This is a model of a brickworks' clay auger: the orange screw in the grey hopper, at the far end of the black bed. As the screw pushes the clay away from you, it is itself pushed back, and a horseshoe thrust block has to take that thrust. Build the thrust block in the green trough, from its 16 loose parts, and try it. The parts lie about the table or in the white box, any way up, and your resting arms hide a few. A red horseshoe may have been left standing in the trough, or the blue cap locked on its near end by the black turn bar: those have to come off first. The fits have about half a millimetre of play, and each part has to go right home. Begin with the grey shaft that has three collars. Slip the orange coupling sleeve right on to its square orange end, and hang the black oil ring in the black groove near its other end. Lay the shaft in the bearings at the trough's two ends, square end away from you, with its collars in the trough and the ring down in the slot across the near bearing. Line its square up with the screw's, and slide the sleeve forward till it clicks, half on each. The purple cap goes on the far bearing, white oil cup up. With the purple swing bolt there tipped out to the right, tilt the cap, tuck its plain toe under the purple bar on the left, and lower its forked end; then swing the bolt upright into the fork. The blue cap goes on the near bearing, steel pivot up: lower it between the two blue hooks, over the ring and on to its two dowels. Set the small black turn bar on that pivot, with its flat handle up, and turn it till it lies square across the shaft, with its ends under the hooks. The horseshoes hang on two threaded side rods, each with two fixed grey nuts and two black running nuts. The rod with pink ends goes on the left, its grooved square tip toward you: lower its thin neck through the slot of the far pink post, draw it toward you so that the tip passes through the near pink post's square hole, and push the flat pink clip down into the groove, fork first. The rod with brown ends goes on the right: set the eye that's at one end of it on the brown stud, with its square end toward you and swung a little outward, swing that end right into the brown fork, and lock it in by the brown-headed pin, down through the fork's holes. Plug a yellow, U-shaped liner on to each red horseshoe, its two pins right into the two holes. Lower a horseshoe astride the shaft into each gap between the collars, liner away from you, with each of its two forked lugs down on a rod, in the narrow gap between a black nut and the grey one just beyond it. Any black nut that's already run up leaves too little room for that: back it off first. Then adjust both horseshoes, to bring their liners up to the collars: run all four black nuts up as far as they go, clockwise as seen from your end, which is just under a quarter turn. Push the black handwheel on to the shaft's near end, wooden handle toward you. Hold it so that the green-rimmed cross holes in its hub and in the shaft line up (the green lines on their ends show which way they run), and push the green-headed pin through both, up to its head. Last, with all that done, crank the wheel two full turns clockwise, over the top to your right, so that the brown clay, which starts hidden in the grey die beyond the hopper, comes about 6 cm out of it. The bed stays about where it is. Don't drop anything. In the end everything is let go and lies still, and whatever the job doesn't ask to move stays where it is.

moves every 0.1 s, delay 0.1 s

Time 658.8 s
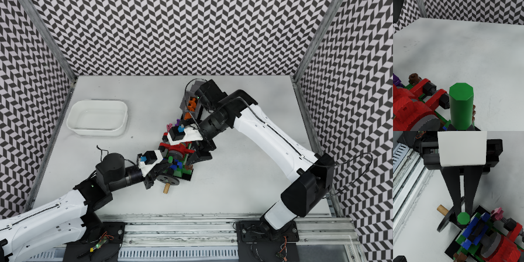C559 R486660330434571477460491591065 L477678329587525543542509410005

R500500501501500500460
R492505497501499500469
R486510494501499500488
R487511494
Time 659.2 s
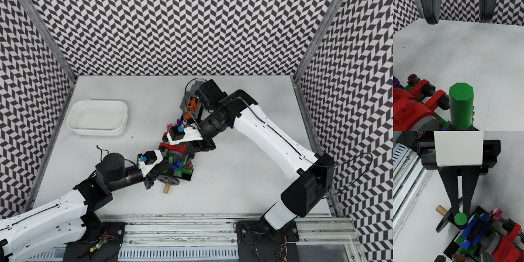C559 R484660330432570478460490591025 L478677328587524542541509409005

R487516493
R488517496500500498500 L500502500
R488518497
R492516497
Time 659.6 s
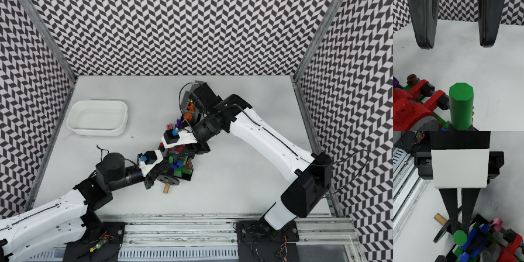C559 R480662328432570477459489590024 L478677328587525542541508409005

R493517498
R494518499500501497500
R494519498500500497500
R495518498500500497500
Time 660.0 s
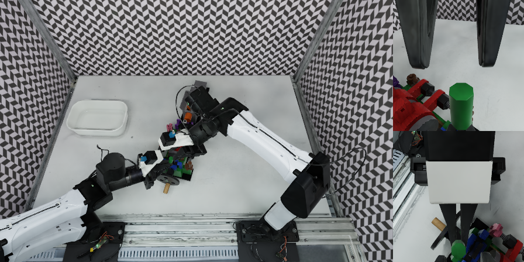C559 R478664328431569478459488590024 L478677328587525542541508409005

R495517499500501497500
R494518500499502497500
R495518500499502497500
R497516500499501496500
